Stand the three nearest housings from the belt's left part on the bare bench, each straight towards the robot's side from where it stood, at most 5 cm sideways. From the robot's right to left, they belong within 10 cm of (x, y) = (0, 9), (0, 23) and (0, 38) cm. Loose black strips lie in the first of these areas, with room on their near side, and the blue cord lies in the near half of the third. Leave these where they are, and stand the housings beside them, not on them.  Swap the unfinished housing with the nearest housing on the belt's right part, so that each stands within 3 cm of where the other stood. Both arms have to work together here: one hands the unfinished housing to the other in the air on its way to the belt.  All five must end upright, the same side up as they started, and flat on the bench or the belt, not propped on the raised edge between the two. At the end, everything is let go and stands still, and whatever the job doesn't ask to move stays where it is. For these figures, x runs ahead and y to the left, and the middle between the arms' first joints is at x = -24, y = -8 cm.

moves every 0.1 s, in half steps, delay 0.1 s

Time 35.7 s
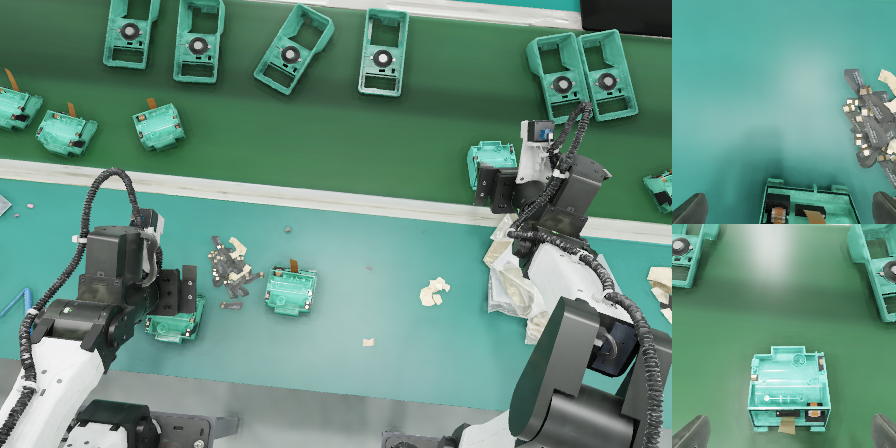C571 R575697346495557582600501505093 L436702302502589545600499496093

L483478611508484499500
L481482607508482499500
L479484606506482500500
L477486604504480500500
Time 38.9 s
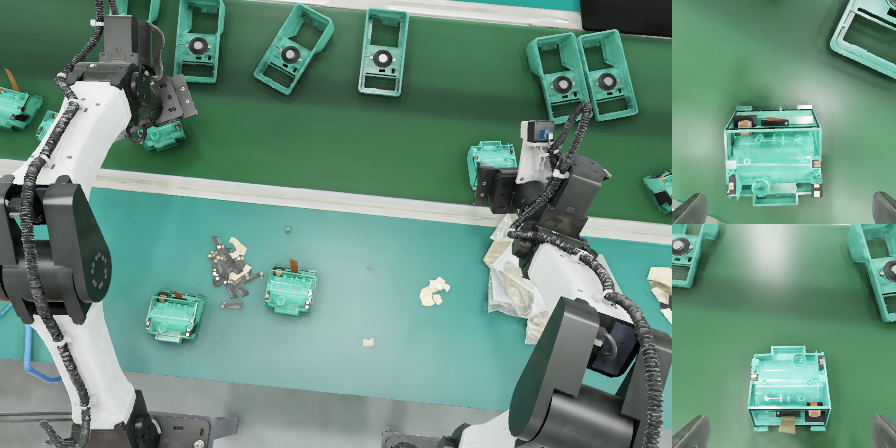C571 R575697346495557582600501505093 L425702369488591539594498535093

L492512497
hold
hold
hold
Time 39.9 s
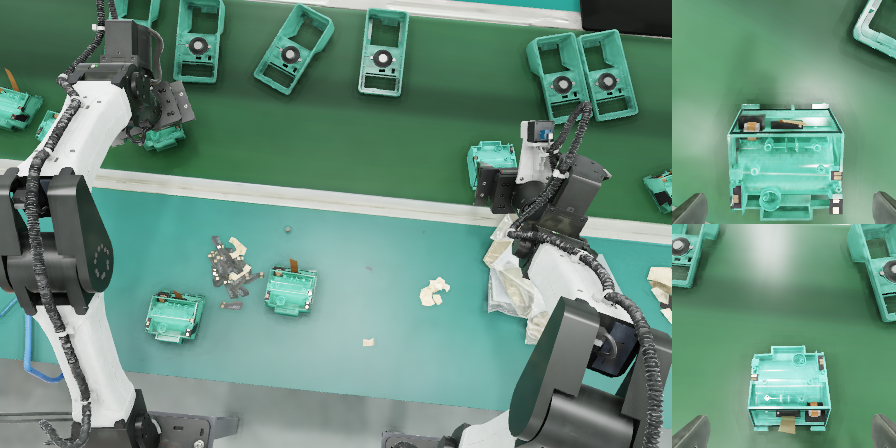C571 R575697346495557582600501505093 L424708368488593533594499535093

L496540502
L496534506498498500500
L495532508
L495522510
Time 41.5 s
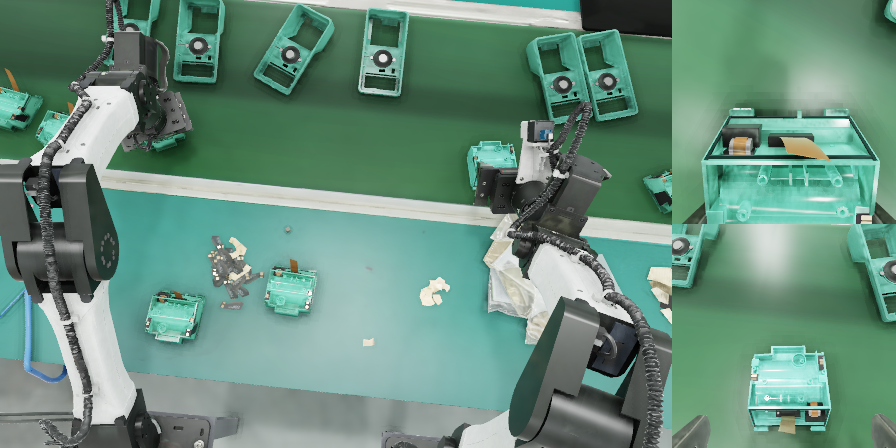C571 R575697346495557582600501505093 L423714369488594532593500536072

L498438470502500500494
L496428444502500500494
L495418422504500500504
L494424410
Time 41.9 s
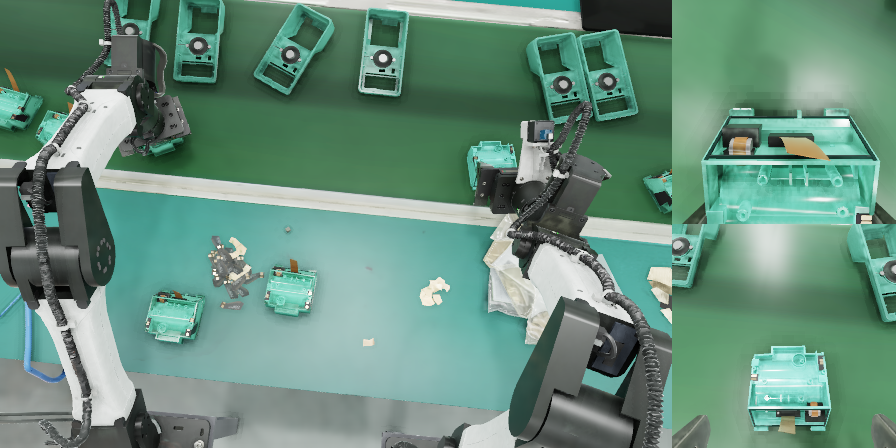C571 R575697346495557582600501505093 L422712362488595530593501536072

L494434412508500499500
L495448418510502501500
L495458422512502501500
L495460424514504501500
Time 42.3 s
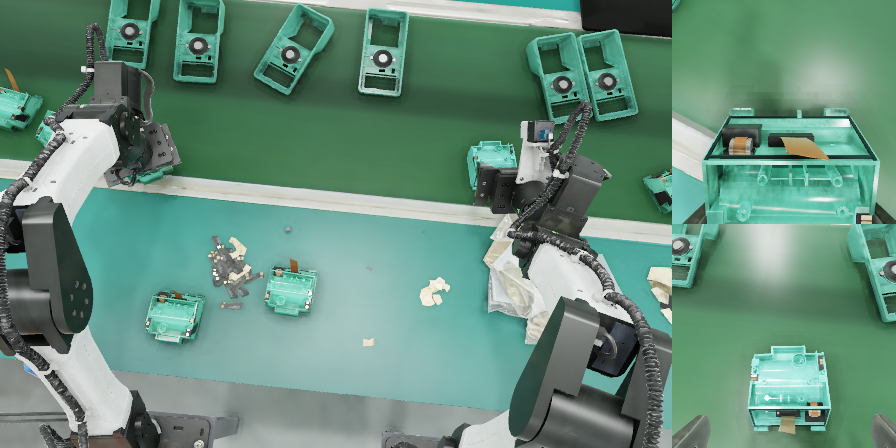C571 R575697346495557582600501505093 L421709345487595527593502538072

L495458426516504501500
L495458428516506501500
L497460430516506501500
L498464432516506501500
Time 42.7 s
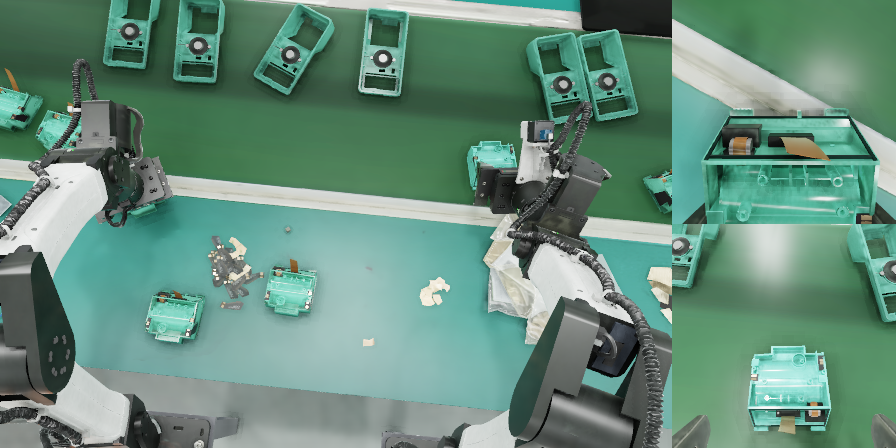C571 R575697346495557582600501505093 L420707331486595528592502538072

L498466434516506499500
L498478438516506499500
L501488448514506499500
L505496458512506497500
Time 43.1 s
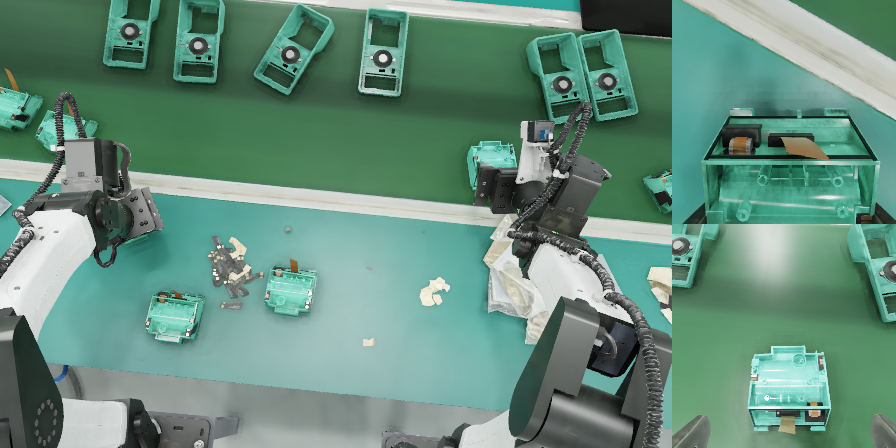C571 R575697346495557582600501505093 L418707318485594531592502539072

L507492480512506497500
L507494490512506497500
L508494493512506497500
L509498491510506497500
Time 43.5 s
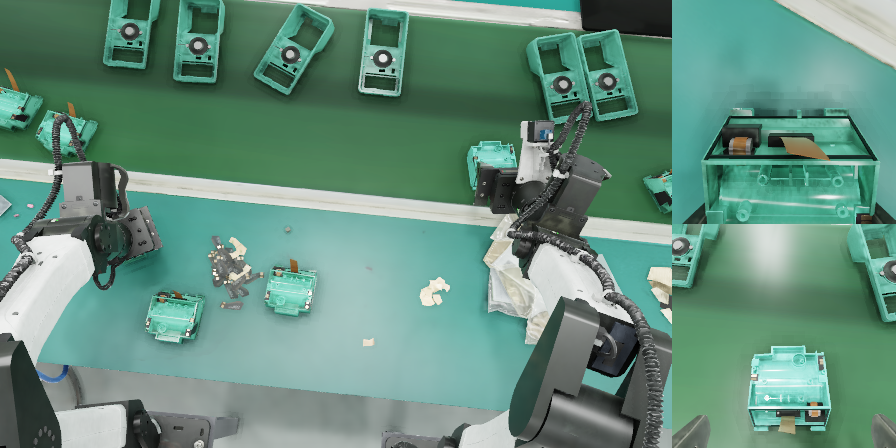C571 R575697346495557582600501505093 L418709314485594530592502538072

L508496493510506497500
L508492497510506497500
L508492497512506497500
L508492497510506497500
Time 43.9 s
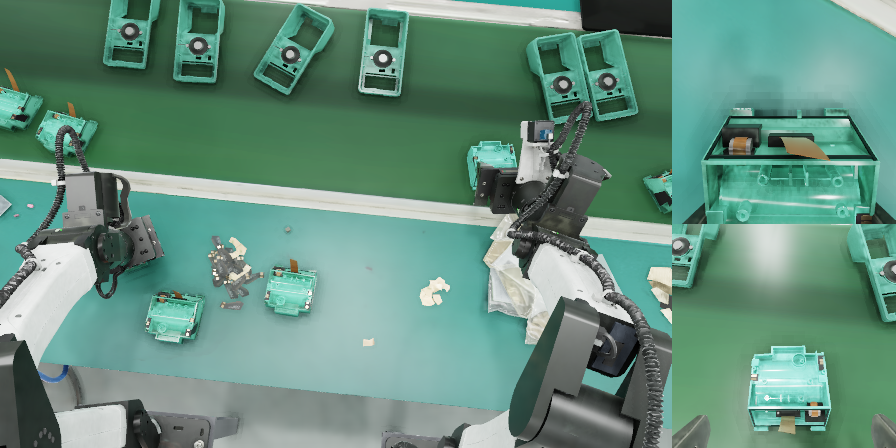C571 R575697346495557582600501505093 L417712311485594530592503538072

L510494495510506497500
L508492495508506495500
L510492495508506495500
L510492495506506496500
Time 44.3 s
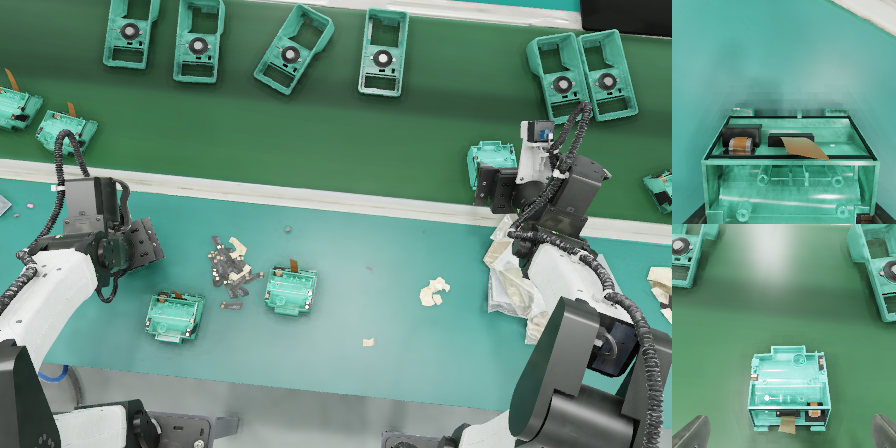C571 R575697346495557582600501505093 L417712311485594532592501538072

L510492495506506498500
L510492495504506498500
L510492495504506498500
L508492495504504498500
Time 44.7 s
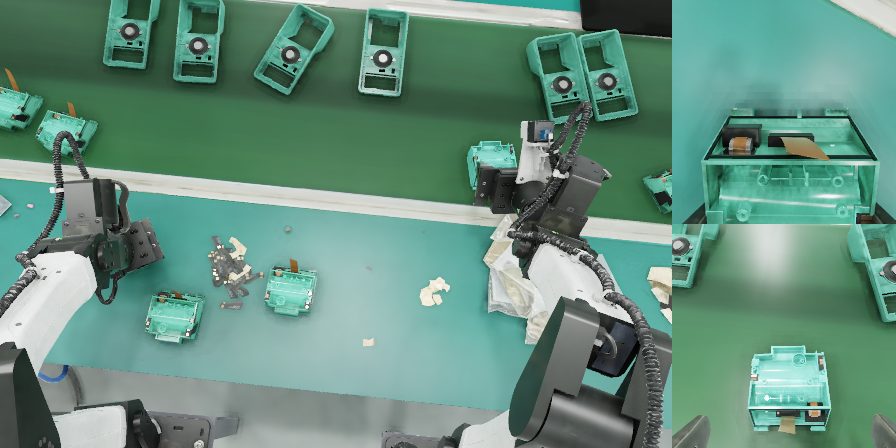C571 R575697346495557582600501505093 L417712311485593533593501538072

L506492498
L506494502
L504496504
hold
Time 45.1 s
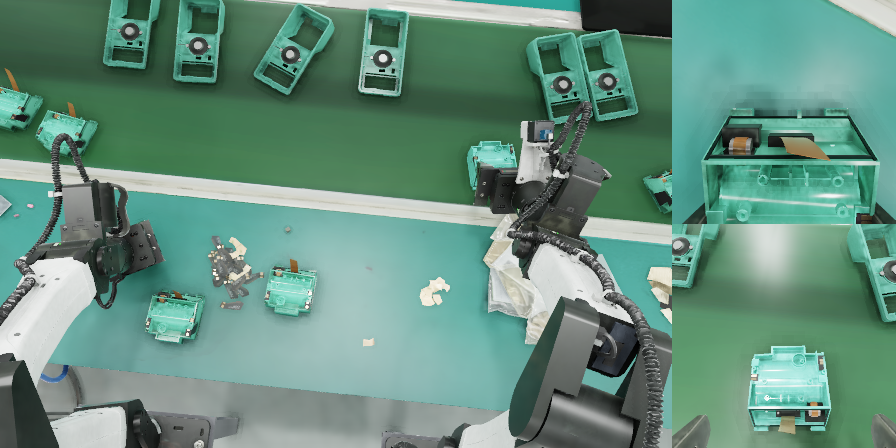C571 R575697346495557582600501505093 L418711310486593534593500537072

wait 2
L500502500498500498500
L500504496496500498500
L502506498
L502506498
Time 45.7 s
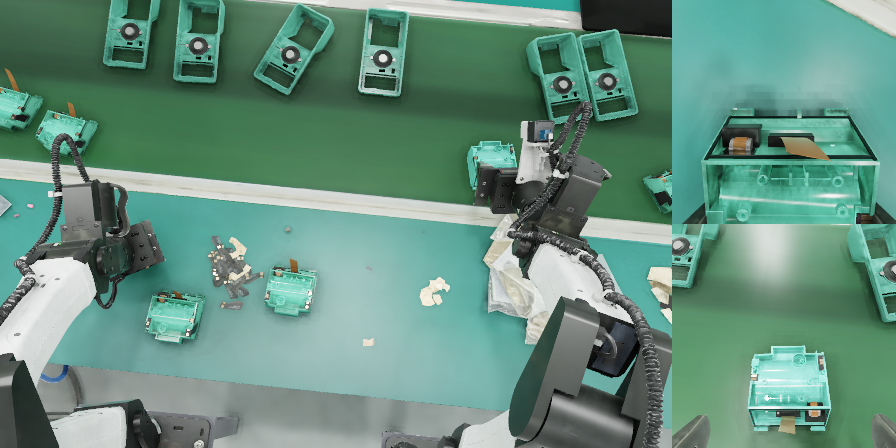C571 R575697346495557582600501505093 L418711310487593534593500536072

L500506498494500500522
L500506496494500500522
L499508492492500501514
L501510488490500499500
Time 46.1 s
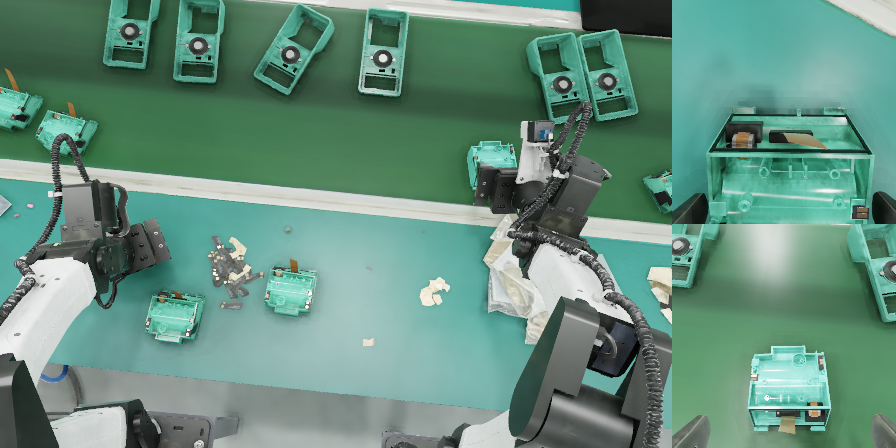C571 R575697346495557582600501505093 L418711310487593534593500536093

L499494492494500500500
L498480496
L495452510504502500500
L492426525512504501500
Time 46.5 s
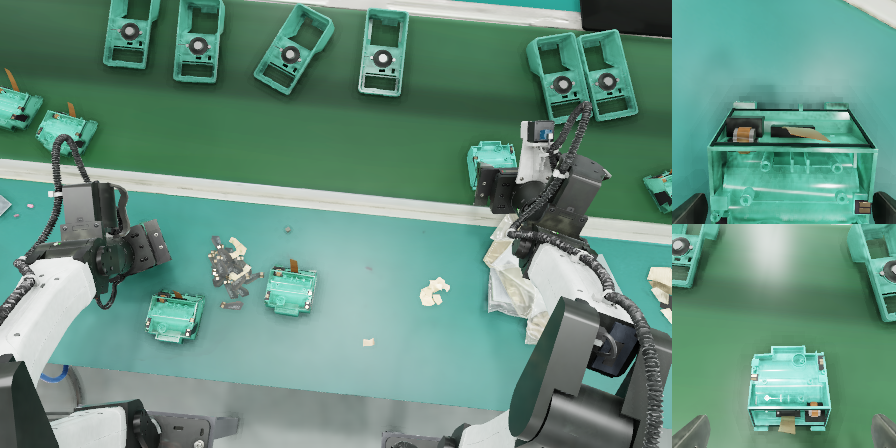C571 R575697346495557582600501505093 L418710310487593533593500536093

L483424545514512501500
L472436556510520501500
L460468559500526500500
L456498559490530501500
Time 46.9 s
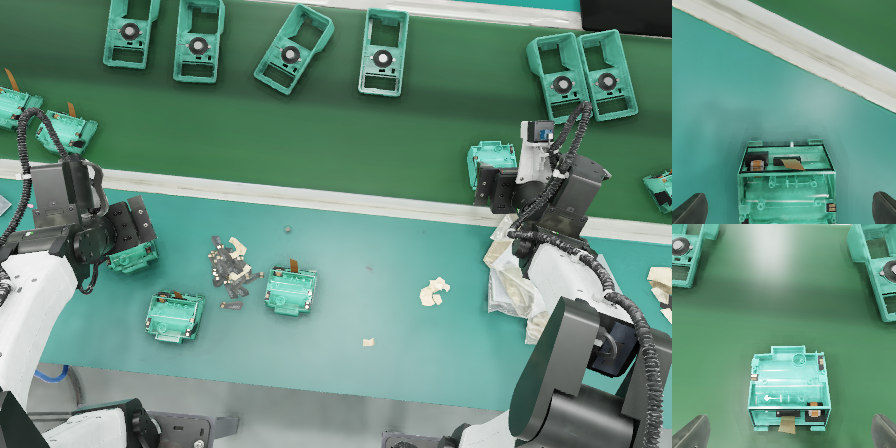C571 R575697346495557582600501505093 L414697320488588545595497531093

L456520557486534501500
L458524557486536499500
L458518561488536501500
L456516565490534501500
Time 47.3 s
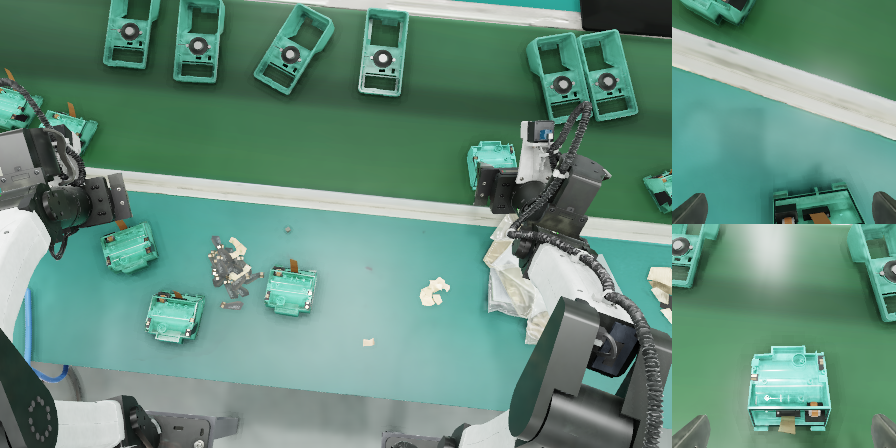C571 R575697346495557582600501505093 L404698332493590543599500516093

L456518565490534501500
L454522561490534499500
L454524561490534499500
L456526559488534497500
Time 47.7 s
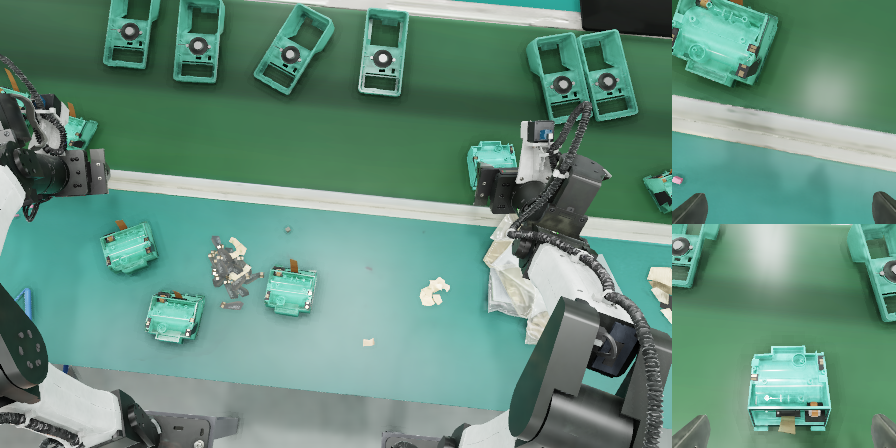C571 R575697346495557582600501505093 L395699343497590543600502503093

L460528559488534497500
L460530557488534497500
L465532548488532495500
L470534538486530495500
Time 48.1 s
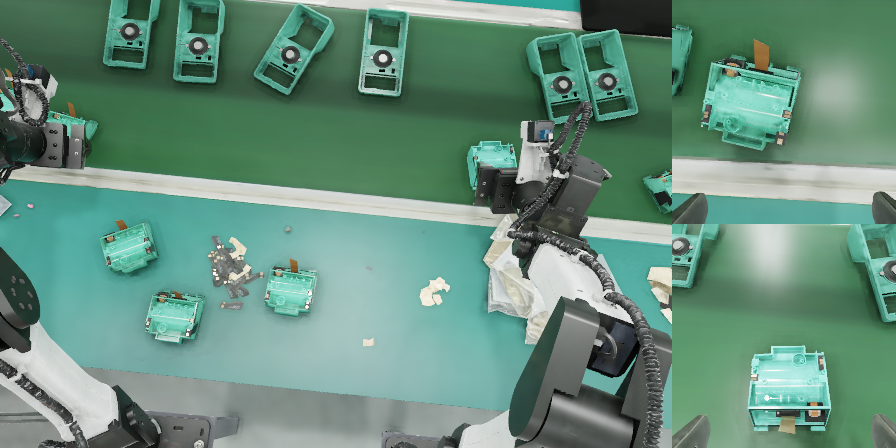C571 R575697346495557582600501505093 L386698355501590543599505488093

L480534527486526493500
L495536508486518493500
L498536502485514491500
L498536502487512491500
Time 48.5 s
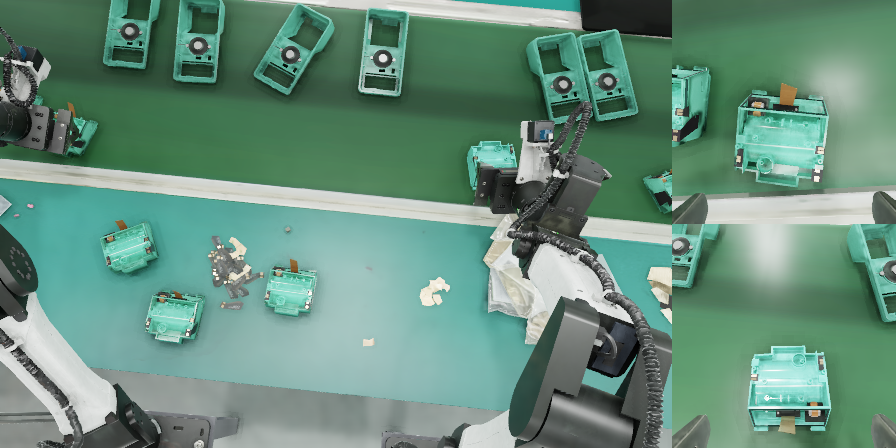C571 R575697346495557582600501505093 L383699361503591541598506479093

L493534510490510493500
L494536506490508493500
L496538502490508493500
L498536502489506491500
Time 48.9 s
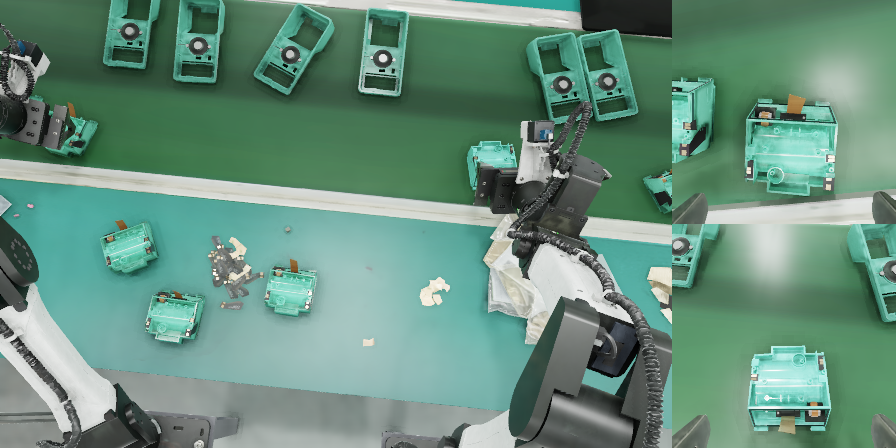C571 R575697346495557582600501505093 L380699364504591541596507475093

L496536504489506491500
L494536504490506493500
L500538498489504491500
L505540492489504491500
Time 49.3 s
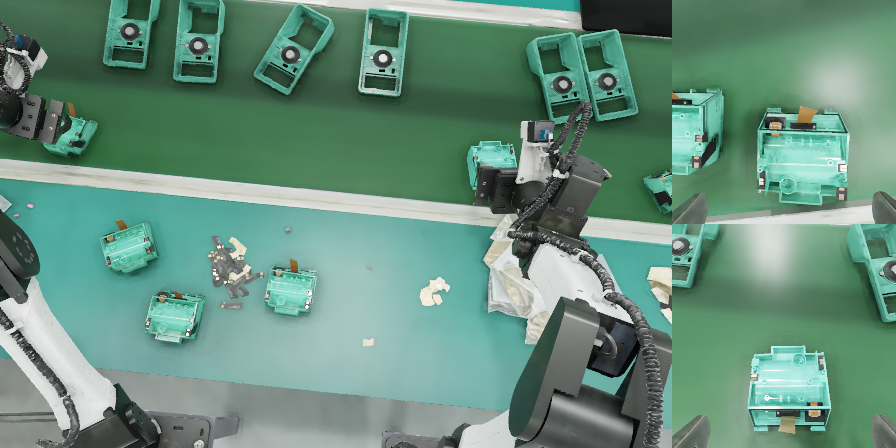C571 R575697346495557582600501505093 L379698367505591542596508472093

L507540490489502491500
L505538492489502491500
L505538492489502491500
L505538492491500491500
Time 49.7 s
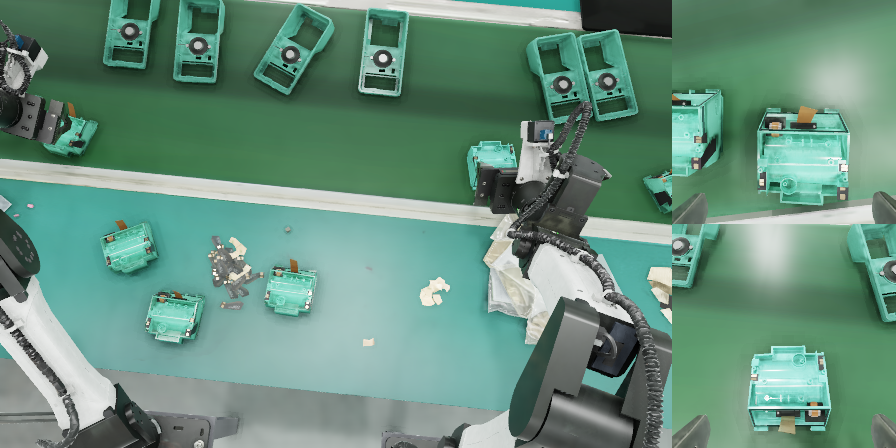C571 R575697346495557582600501505093 L379699366506591541596507472093

L505534490491500493500
L503520492494500494500
L504510494
L504504498
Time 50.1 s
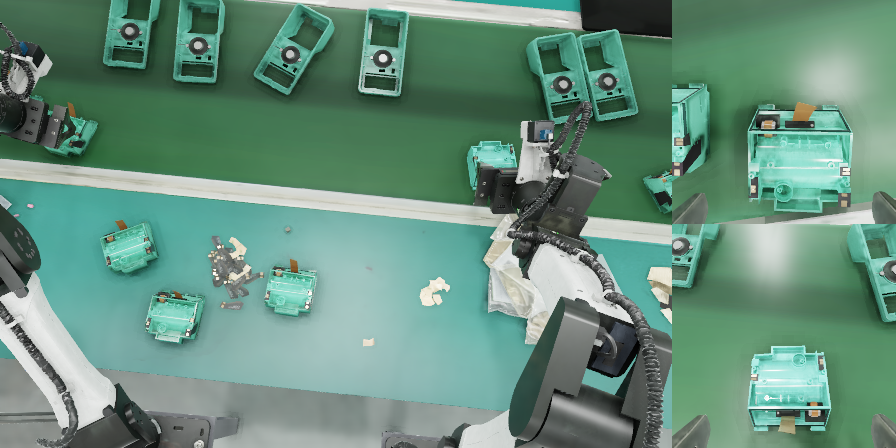C571 R575697346495557582600501505093 L379703365509592537596503471093

hold
L498494504
L498496504
L498496504
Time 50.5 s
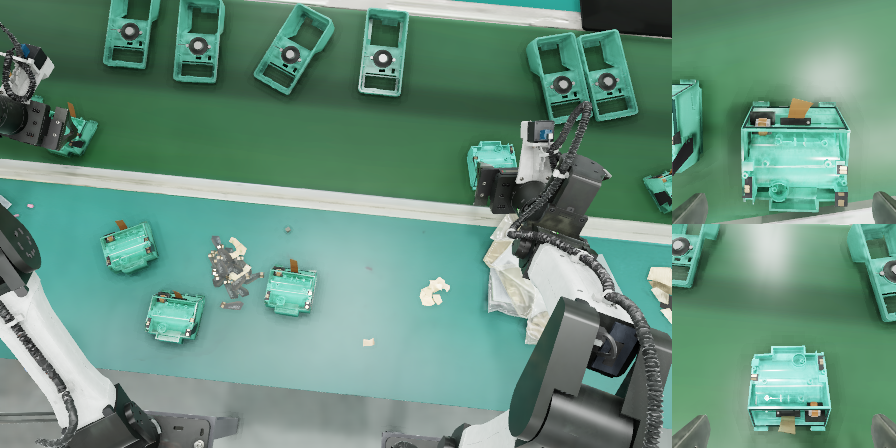C571 R575697346495557582600501505093 L379703365509592537596502471093

hold
hold
hold
hold
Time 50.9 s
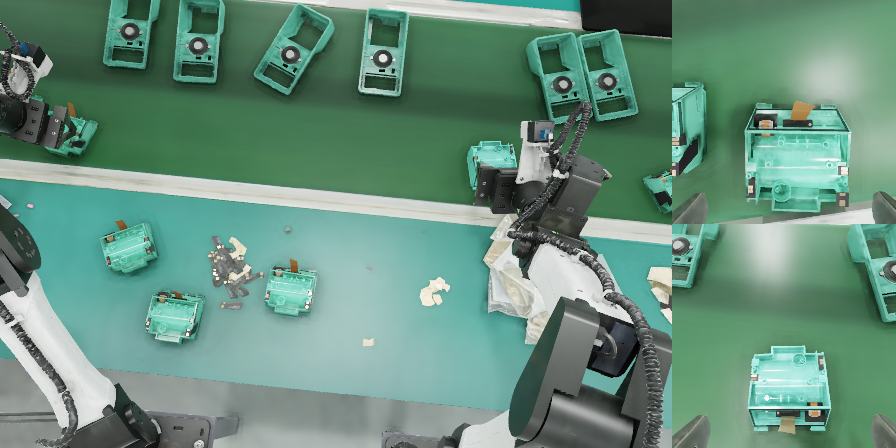C571 R575697346495557582600501505093 L379703366509592537596503471093

hold
L504514498498500498500
L506528496494500496500
L506538496494500496500
L506544496492500497500
L504542500
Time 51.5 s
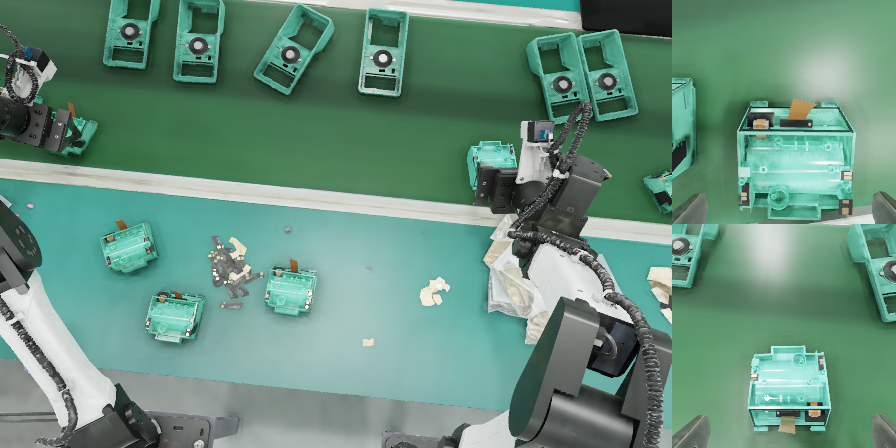C571 R575697346495557582600501505093 L380707365510593535596500471093

L504540504
L504534506
L503530508
L501524508
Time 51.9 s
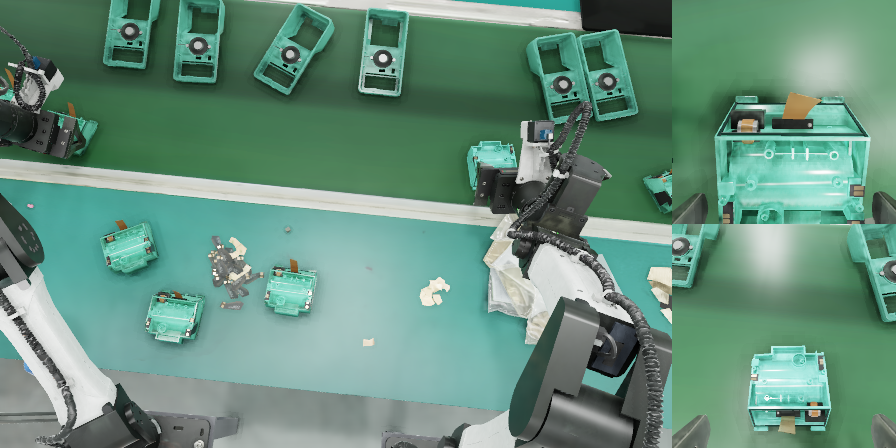C571 R575697346495557582600501505093 L380712365511594532596498471093

L500522506
L500520504
L502520504
L502518504500500500494
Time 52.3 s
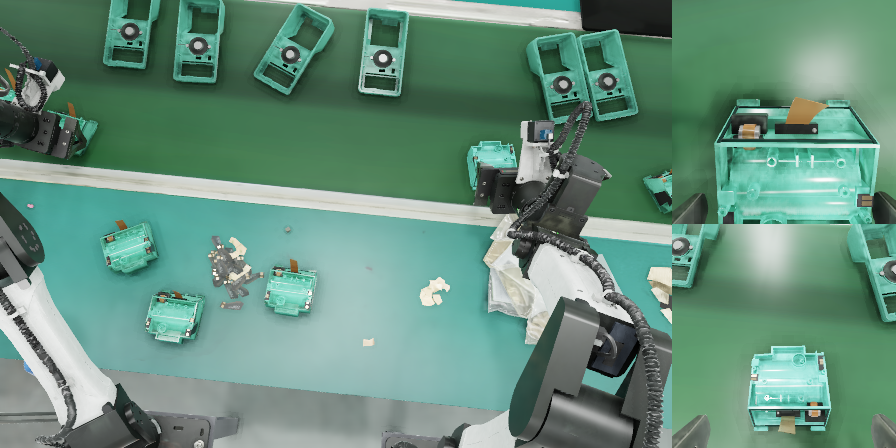C571 R575697346495557582600501505093 L380713365511594533596499471093

L502518504500500500494
L502516504500500500488
L502510504500500500488
L502506502500500500488
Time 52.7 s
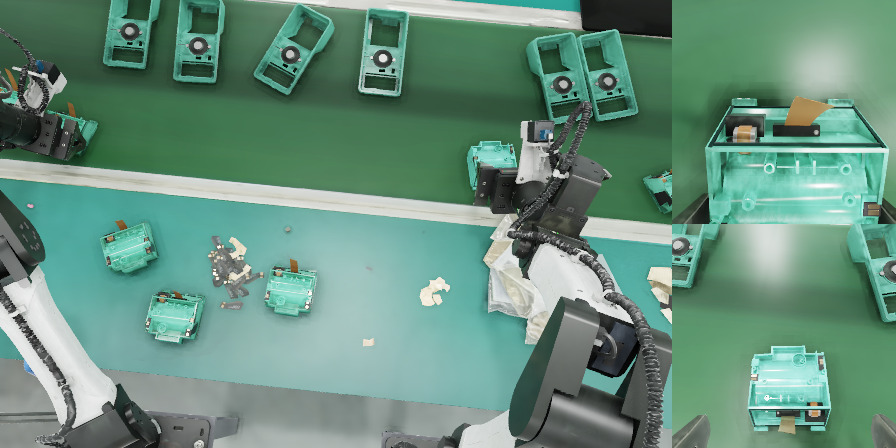C571 R575697346495557582600501505093 L380715365512594532596498471078

L504504500500500500488
L504492496500500500488
L503482492498500500488
L501460486502500502494
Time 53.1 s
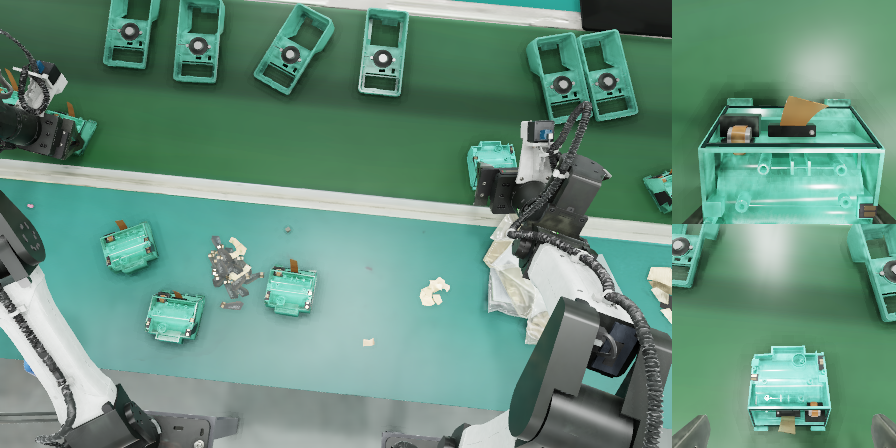C571 R575697346495557582600501505093 L380715365512594532596498471072

L497436482506500504494
L496424462506502504494
L496410446508502505504
L491414426510502505500
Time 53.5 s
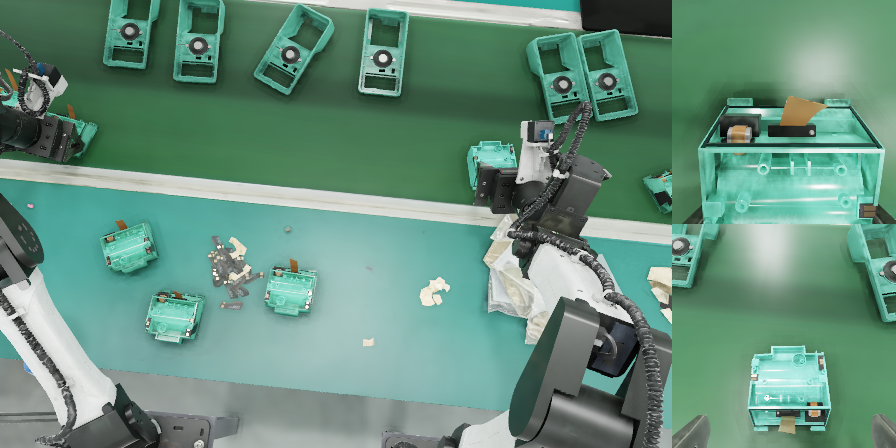C571 R575697346495557582600501505093 L381713361513594530596497471072

L489426419510502505500
L491442418512502505500
L491454426514504507500
L491458428515504509500
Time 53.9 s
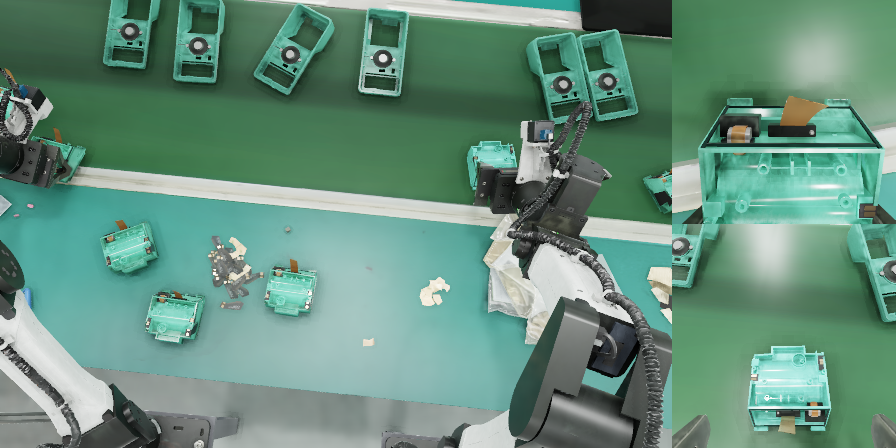C571 R575697346495557582600501505093 L380709344514595528596494472072

L490456433517504509500
L488454435517504511500
L488454433517506511500
L488458435517506511500
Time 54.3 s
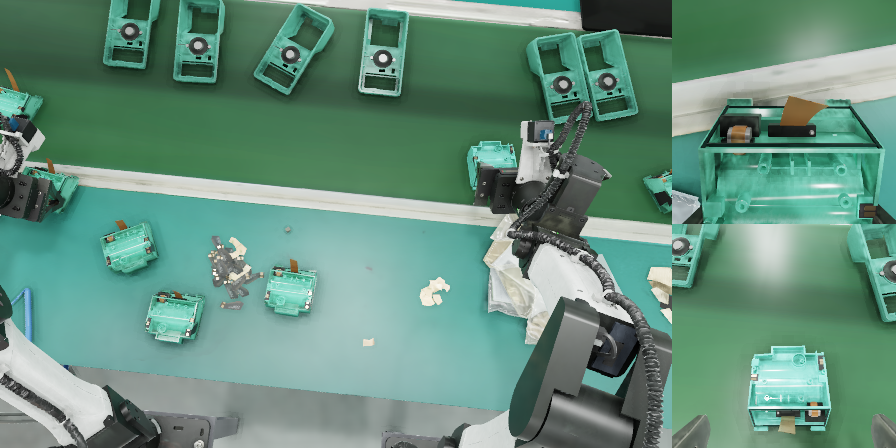C571 R575697346495557582600501505093 L379708330514595528596495472072

L486462435519506513500
L488476441517504511500
L491486450515504511500
L494490464513504509500
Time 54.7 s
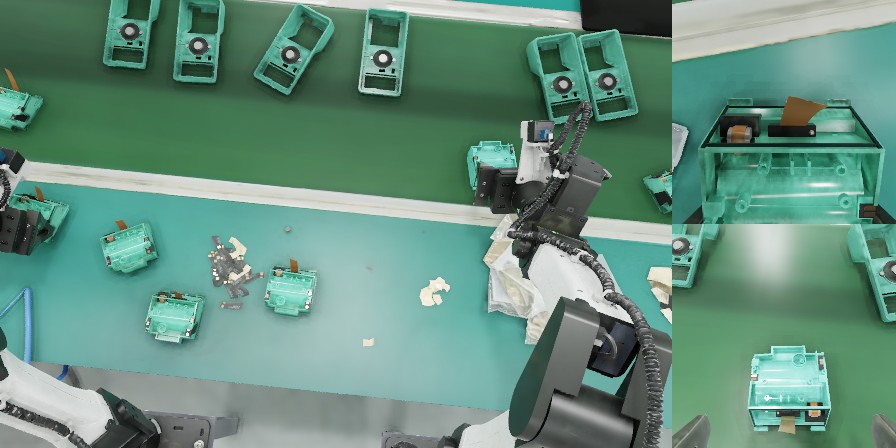C571 R575697346495557582600501505093 L378708318513594530596496472072

L497486480513504509500
L495484488513504509500
L497484492513502509500
L497488492510502507500
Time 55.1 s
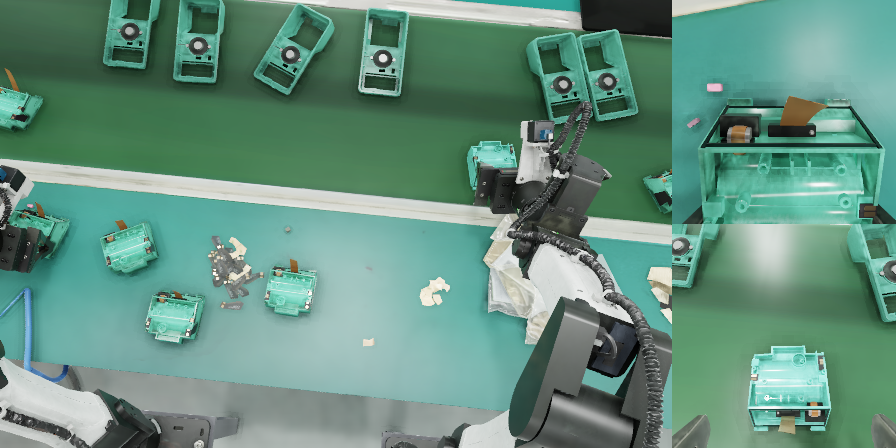C571 R575697346495557582600501505093 L378711314513594530596496472072

L497488492510502507500
L497486492510502507500
L499488492510502505500
L499488492508500505500
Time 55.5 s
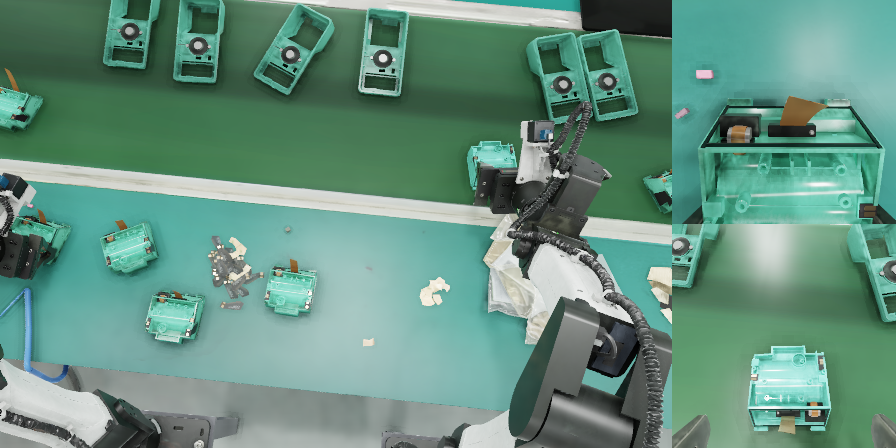C571 R575697346495557582600501505093 L378713313513594531596496471072

L499490492508500505500
L499488492506500506500
L499488492504500506500
L499488492504500506500
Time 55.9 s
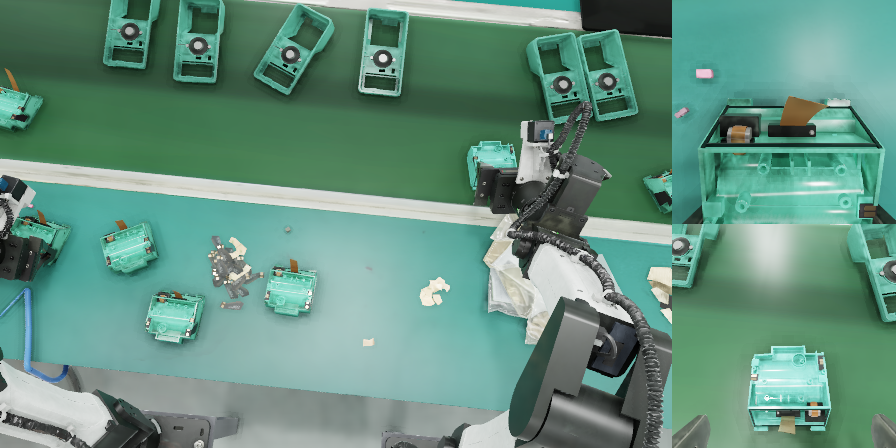C571 R575697346495557582600501505093 L378713313513594533596497471072

L499488492504500506500
L499488492504500506500
L498488494502500506500
L498488498
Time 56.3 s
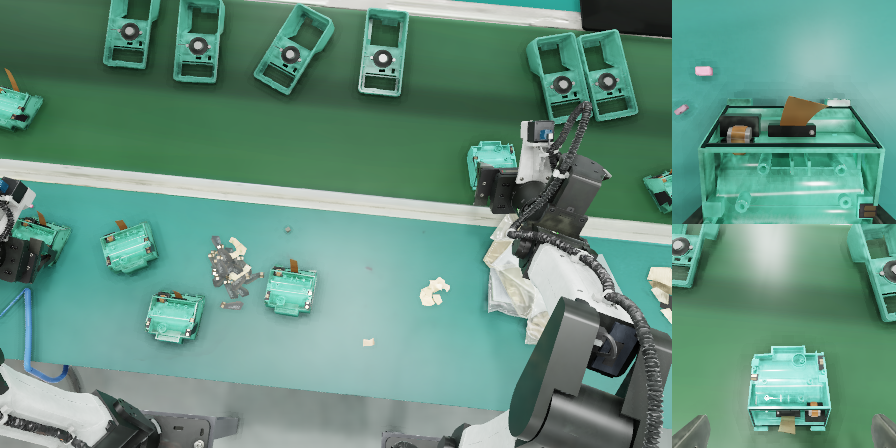C571 R575697346495557582600501505093 L378713311512593533596498471072

L498490500
L498494500
hold
hold
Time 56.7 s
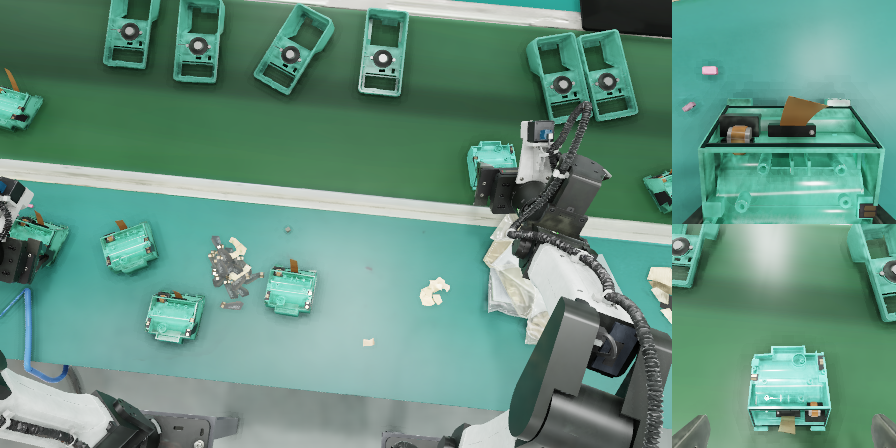C571 R575697346495557582600501505093 L378711312511593535596499471072

hold
L500504496
L499508492
L499510490498500498500
L497508492
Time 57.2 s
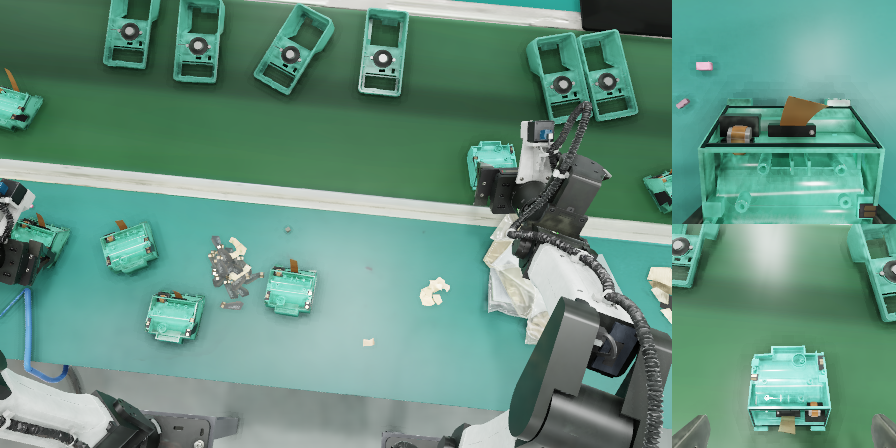C571 R575697346495557582600501505093 L378712310512594533596499470072

L494504494
L496506494
L498506496500500498522
L498506498500498498522
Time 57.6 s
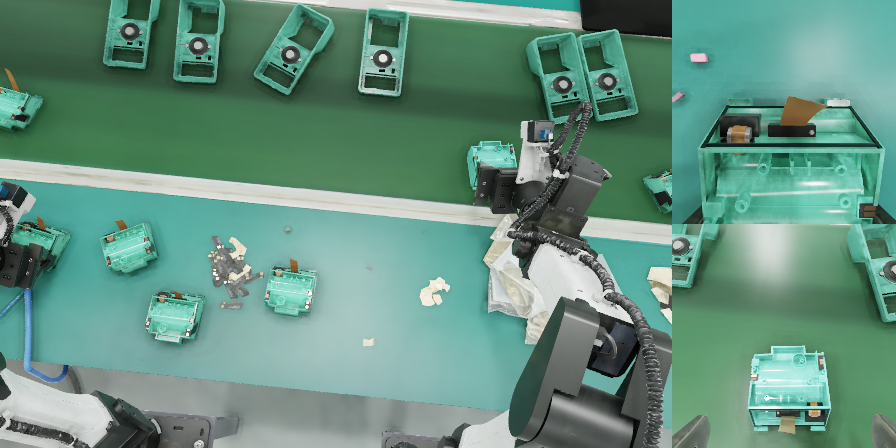C571 R575697346495557582600501505093 L378713310512594533596499470079

L502504498498500498514
L504506496498500496500
L505494490
L505482484498498496500
L505462478
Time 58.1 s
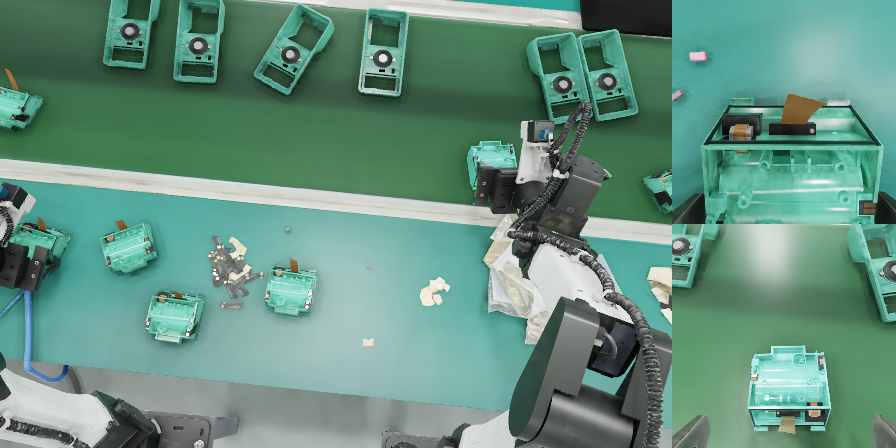C571 R575697346495557582600501505093 L378712310511594534595499470093

L506448472
L502436472500498496500
L497426478502498500500
L491422483504498502500
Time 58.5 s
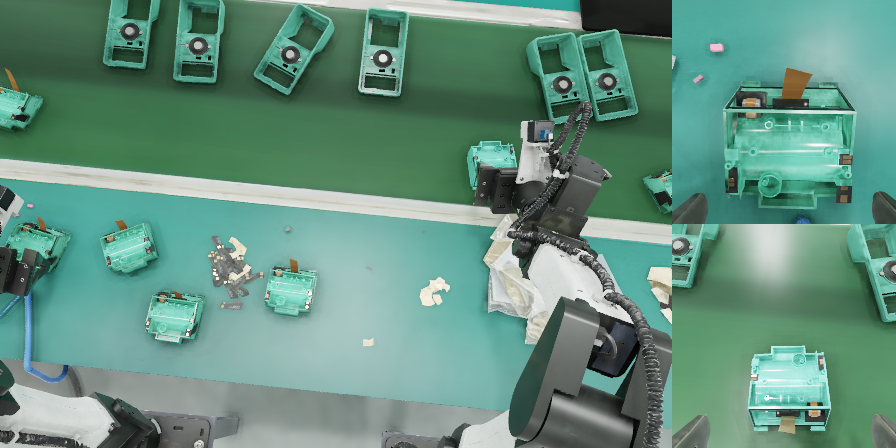C571 R575697346495557582600501505093 L377703306509593535596502472093

L491422485504498502500
L497448488
L505474492498500494500
L510492495497500492500
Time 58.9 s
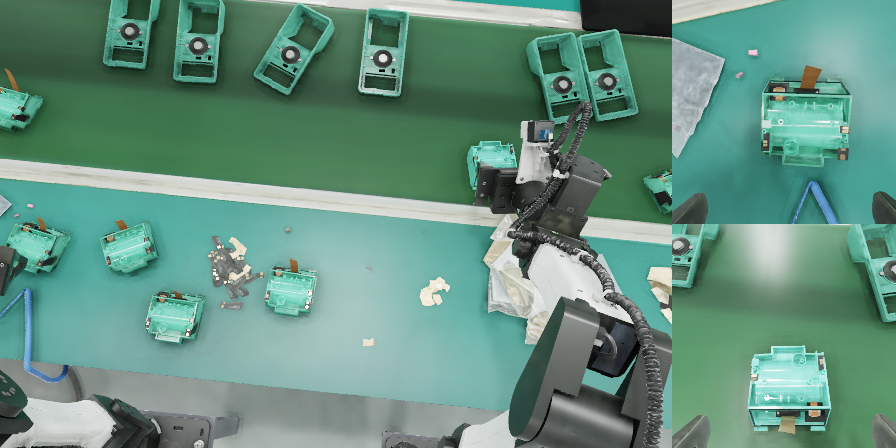C571 R575697346495557582600501505093 L375694305504593538596506473093

L508494497497500492500
L506494500500500494500
L504494500
L502494502
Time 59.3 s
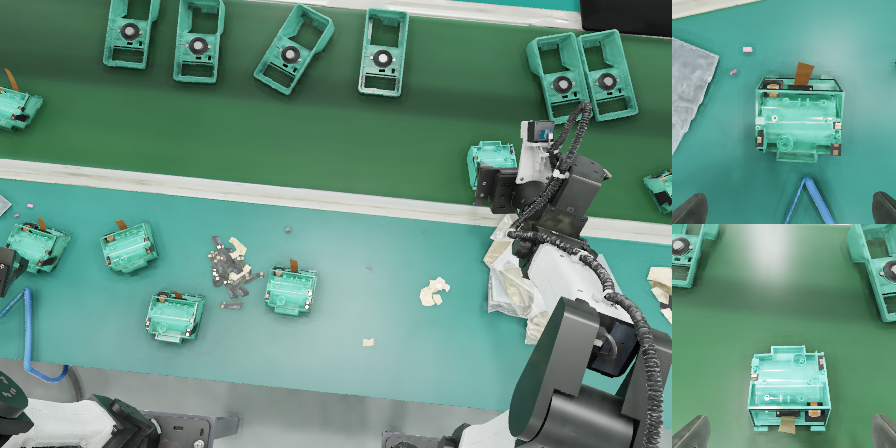C571 R575697346495557582600501505093 L375694304506593536596505473093

L502496502
hold
L504504502
L502504502
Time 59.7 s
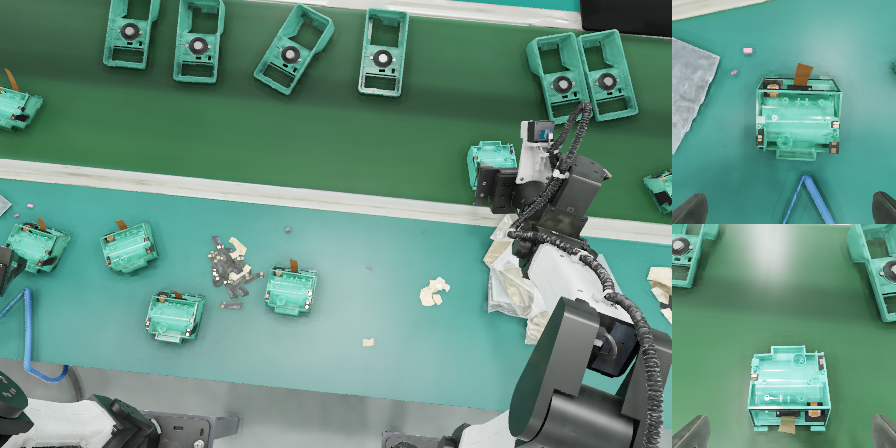C571 R575697346495557582600501505093 L375693304507593537596504473093

hold
hold
L500504502
L500504500
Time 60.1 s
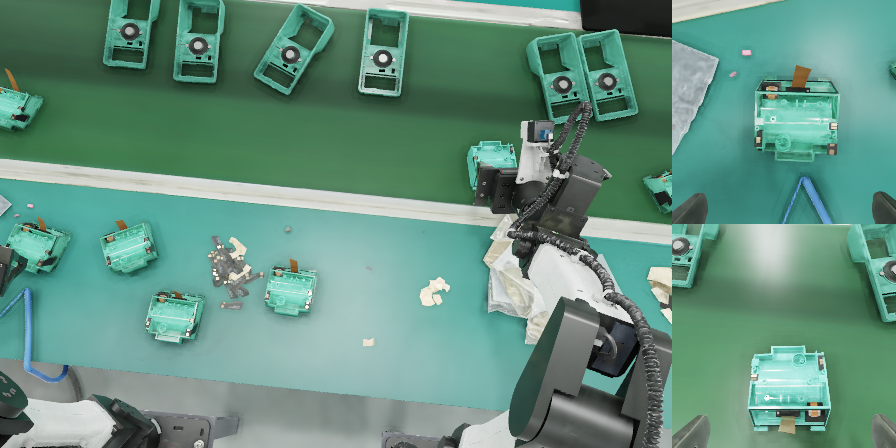C571 R575697346495557582600501505093 L376693304507593537596503473093

hold
L500504500
hold
L500504500
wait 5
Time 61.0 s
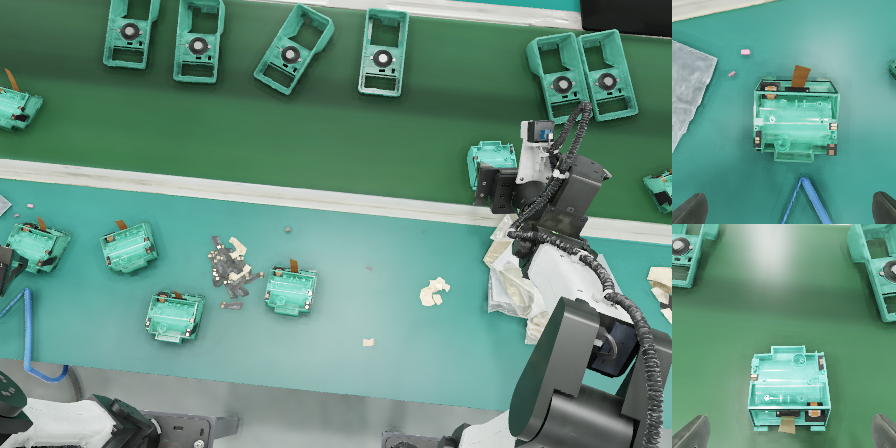C571 R575697346495557582600501505093 L376693304507593537596503473093

hold
hold
hold
hold
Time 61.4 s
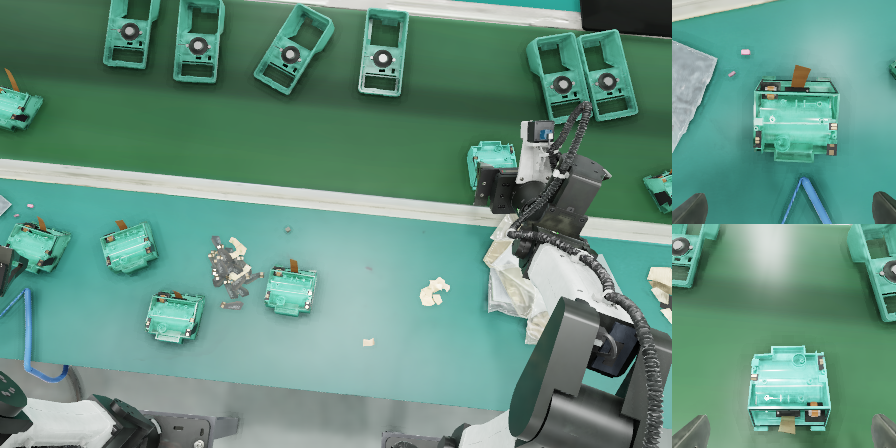C571 R575697346495557582600501505093 L376693304507593537596503473093

hold
hold
hold
hold
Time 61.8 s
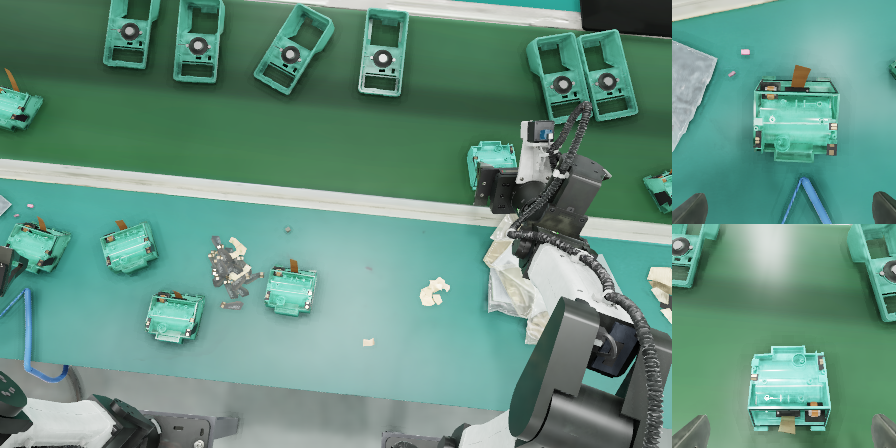C571 R575697346495557582600501505093 L376693304507593537596503473093

done
